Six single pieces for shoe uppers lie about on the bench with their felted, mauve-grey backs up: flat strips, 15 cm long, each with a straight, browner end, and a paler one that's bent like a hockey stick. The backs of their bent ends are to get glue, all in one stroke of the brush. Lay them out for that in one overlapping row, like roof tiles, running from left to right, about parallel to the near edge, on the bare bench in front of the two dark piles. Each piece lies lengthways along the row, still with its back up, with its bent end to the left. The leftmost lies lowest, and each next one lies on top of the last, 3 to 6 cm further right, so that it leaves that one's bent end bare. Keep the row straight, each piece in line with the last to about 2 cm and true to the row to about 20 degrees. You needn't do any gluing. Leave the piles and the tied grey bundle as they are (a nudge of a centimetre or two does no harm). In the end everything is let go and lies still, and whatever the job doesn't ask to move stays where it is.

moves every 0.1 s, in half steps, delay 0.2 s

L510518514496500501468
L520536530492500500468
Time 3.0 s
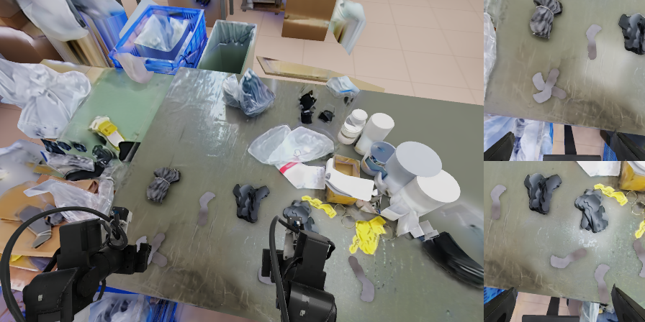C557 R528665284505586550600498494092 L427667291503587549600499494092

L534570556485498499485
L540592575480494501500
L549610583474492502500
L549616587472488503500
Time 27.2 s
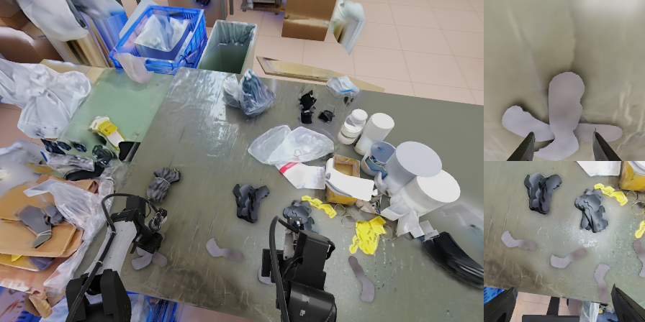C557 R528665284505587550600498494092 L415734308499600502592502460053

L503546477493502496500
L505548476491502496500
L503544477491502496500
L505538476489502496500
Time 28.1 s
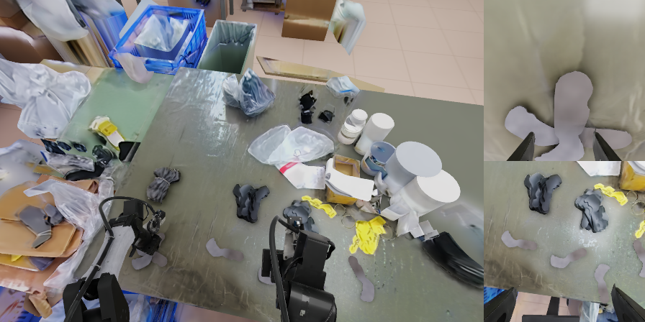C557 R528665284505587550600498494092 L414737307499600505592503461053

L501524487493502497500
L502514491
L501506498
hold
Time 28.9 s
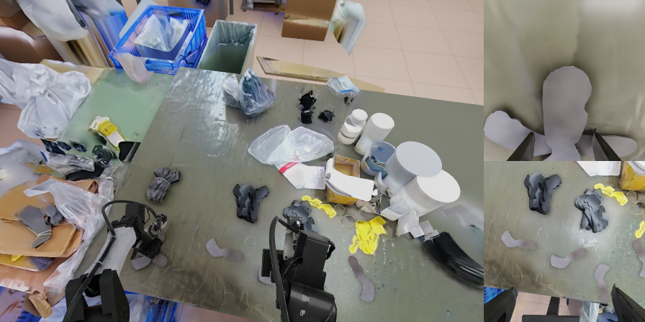C557 R528665284505587550600498494092 L415741305500600501592500460053

L501506498
L501506498
L501506498
L501506498
L501506498
L501506498
L501508498498500500488
L501508498498500500488
L501508496498500499480
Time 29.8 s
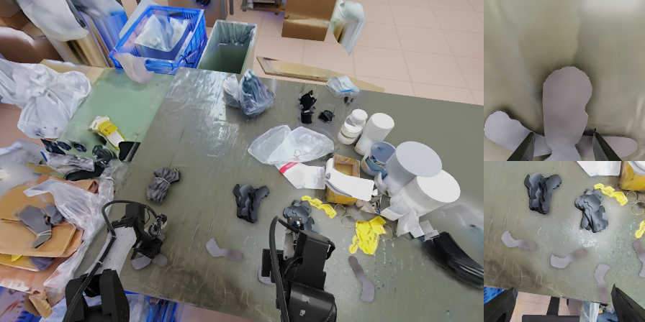C557 R528665284505587550600498494092 L415741305500600502592501460049

L499506496498500500485
L501506494496500499492
L501506494496500499492
L501506494496500501492
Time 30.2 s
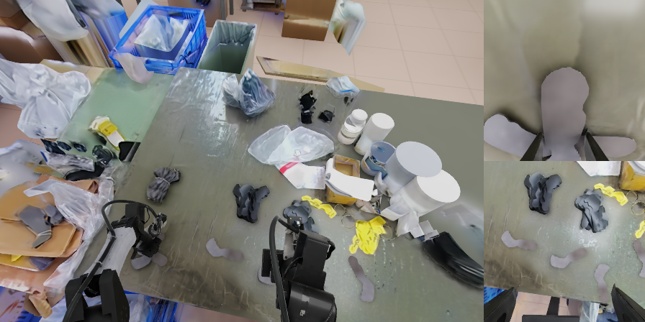C557 R528665284505587550600498494092 L415741305500600502592501460037

L501506494
L501506494
L501506494
L501506494
L501506494
L501478496
L502448500500502500490
L544434502502518501490
L581420522511536504490
L625424524517554502490
L646430527521564501490
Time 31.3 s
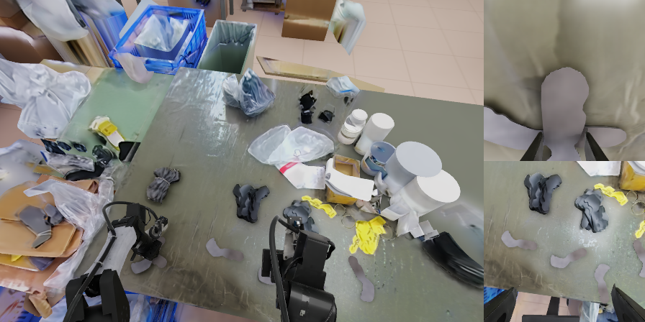C557 R528665284505587550600498494092 L420739300502600493589495454037

L653442519520568499490
L657452510516568498490
L658454508514568499490
L659454511514568497490
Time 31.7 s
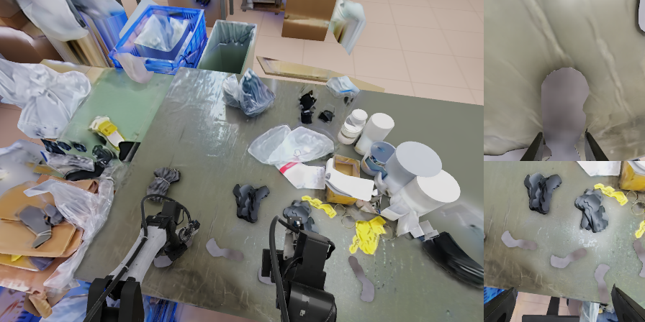C557 R528665284505587550600498494092 L446736300500600495565496424037

L662460515513568495490
L660472509509566496490
L663476504505568497490
L666474506507568494490
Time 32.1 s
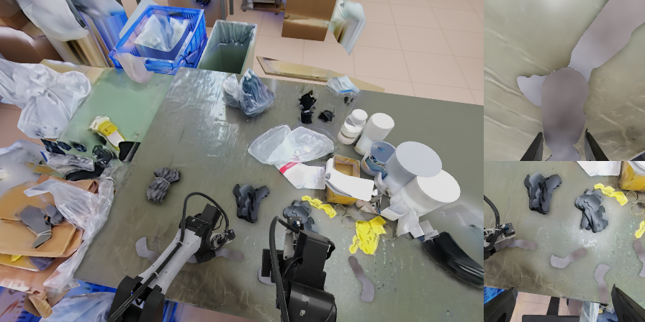C557 R528665284505587550600498494092 L473734299500600497531497405037

L636498509509556494490
L605524508508544492490
L557530507505526495490
L534522513507512494490
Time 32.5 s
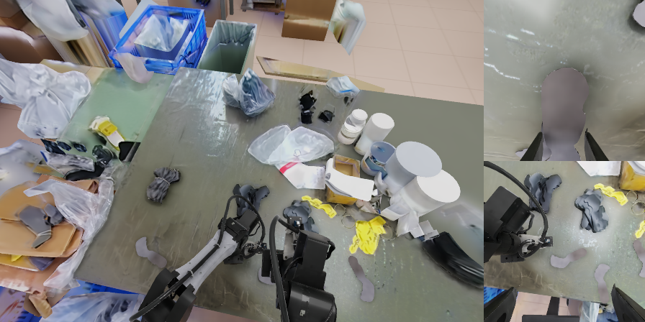C557 R528665284505587550600498494092 L495738297499600496499496400037

L522496515507506494490
L518494516507504494490
L518494516509504494490
L518494516507504494490
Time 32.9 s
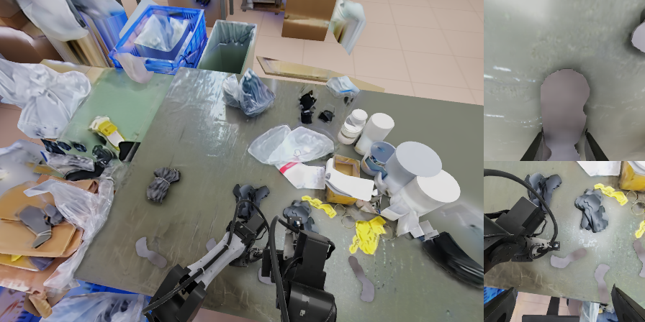C557 R528665284505587550600498494092 L496742297498600495495495400037

L518492516507504494490
L518494516507504494490
L518494516509504494490
L518492516509504494490
L513484511507502494490
L506474507507502494490
L513474513509502494490
L520476516509504494490
L520476516508504492490
L519476518508502492490
L519476518508502492490
L520476516508502492490
L520476516508504492490
L520476516509504494490
L520476516509502494490
L519476518508502492490
L519470518508502492518
L518466516508502492518
L521460520509502494512
L523456527513502493500
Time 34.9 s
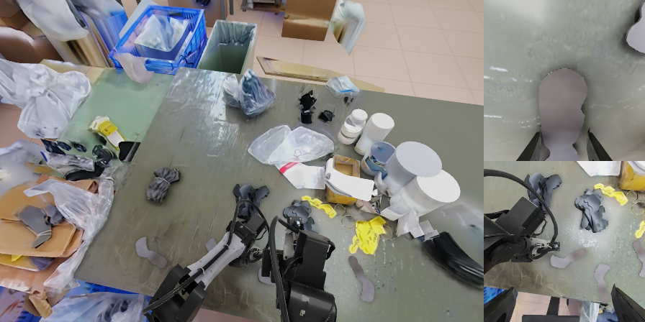C557 R528665284505587550600498494092 L496741295497600493495492400052

L517434529515502492508
L509416520511502493507
L462412521513504493500
L423410529516506490500
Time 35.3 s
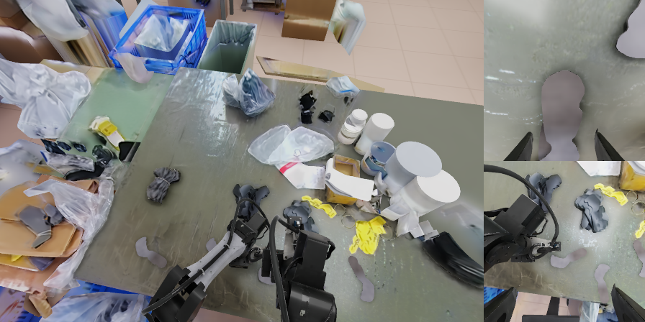C557 R528665284505587550600498494092 L497738296497600492494492400060

L373424528516508490500
L354438525516510490500
L349456522517516492500
L348466518515518494500
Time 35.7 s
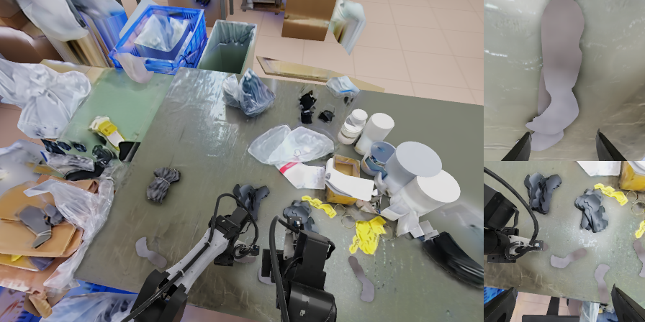C557 R528665284505587550600498494092 L478733298500600494495494400060

L350466517515520494500
L348466518515522494500
L348466520517524494500
L350470519518524496500
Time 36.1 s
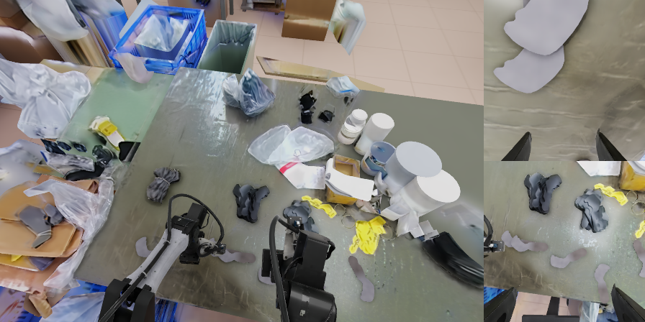C557 R528665284505587550600498494092 L451733300502600494493494400060

L360474517516524496500
L370478517516524496500
L412494517514522497500
L448512516512520497500
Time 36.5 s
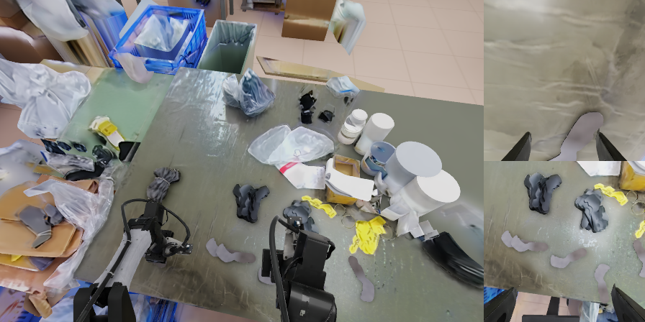C557 R528665284505587550600498494092 L424734301504600497489497401060

L482512510508516498500
L500504502503512497500
L501490506506506499500
L500486510506502499500
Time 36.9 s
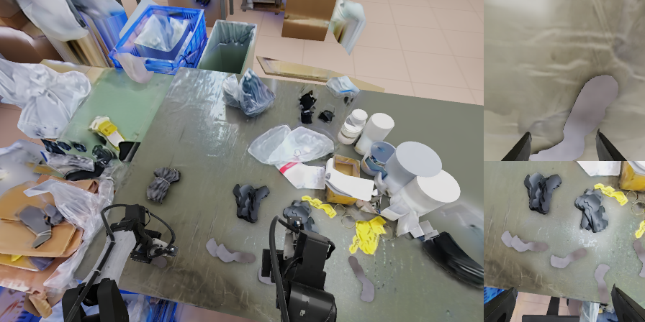C557 R528665284505587550600498494092 L418737302505600499481500402060

L500484508
L500484508
L499486506
L500486508
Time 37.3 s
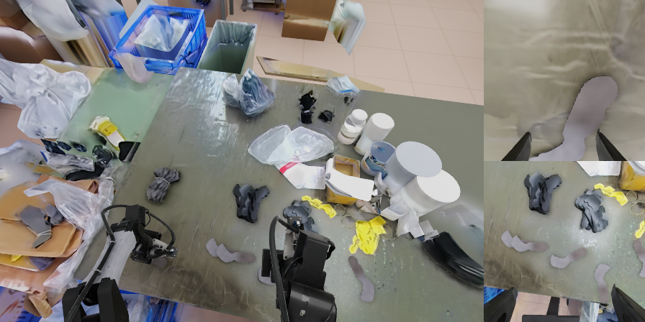C557 R528665284505587550600498494092 L418737302505600500480501402060

L499486506
L500486508
L498486509
L498486509
L498486509
L498488509
L499492506
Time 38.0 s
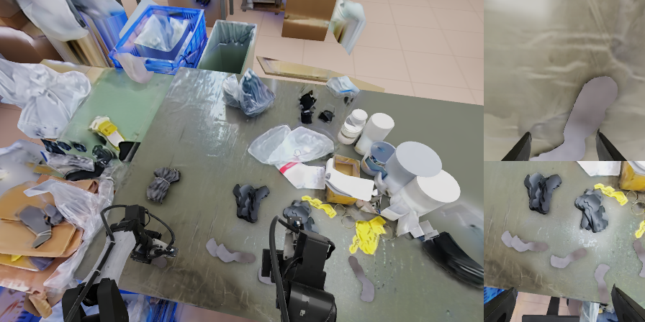C557 R528665284505587550600498494092 L418736303506600501480502402060

hold
hold
hold
L491500488497502505500
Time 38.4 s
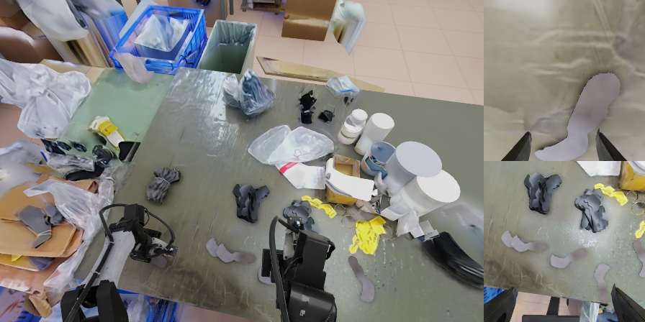C557 R528665284505587550600498494092 L418735303506600502480503402060

L483502473494504508500
L480508468494502508500
L479520462491502506500
L487536462489502505500
L492544467488504503500
L496546474493504504500
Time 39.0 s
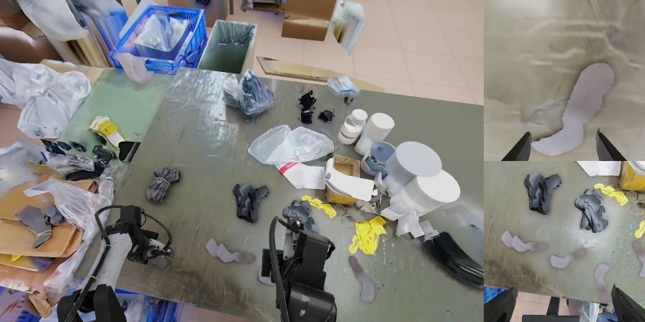C557 R528665284505587550600498494092 L415735301504600502480503402060

L496550474490502502500
L497544472488502503500
L498538474488502501500
L499536471486502501500
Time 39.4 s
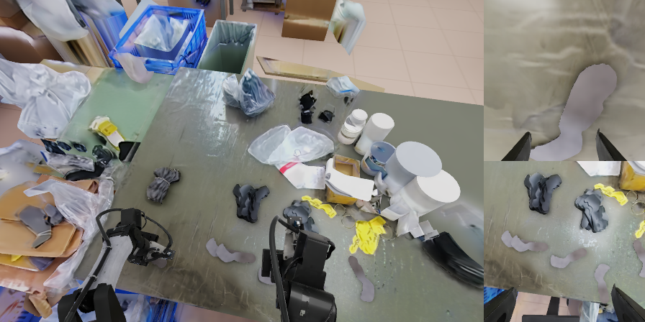C557 R528665284505587550600498494092 L415737302503600504479505402060

L499536471486502501500
L499536471486502501500
L499536471486502501500
L498530476488500501500
L499520486492500502500
